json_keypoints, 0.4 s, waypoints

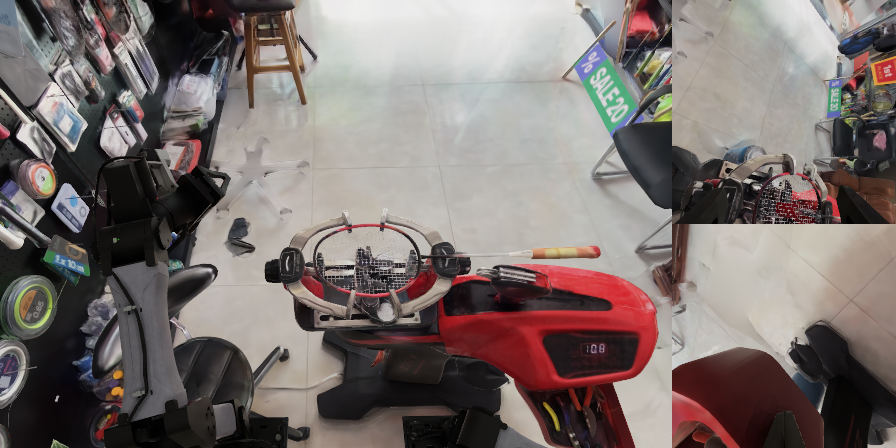R -140 -645 719, 32 -36 -87, -49 73 -48, 0. L 375 239 1321, 79 -33 -51, 18 -68 71, 69. Camera -90 4 1902, 55 1 -83, -1 -100 -2
{"right": {"points": [-179.4, -602.0, 824.2, -135.6, -652.5, 724.0, -145.3, -637.9, 714.4]}, "left": {"points": [279.3, 278.2, 1382.6, 382.7, 208.8, 1352.8, 366.8, 269.4, 1289.6]}}

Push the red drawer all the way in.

{"right": {"points": [-123.8, -603.3, 818.3, -68.7, -652.0, 723.0, -77.9, -637.6, 712.5]}, "left": {"points": [279.2, 278.1, 1382.6, 382.6, 208.7, 1353.0, 366.8, 269.5, 1289.6]}}
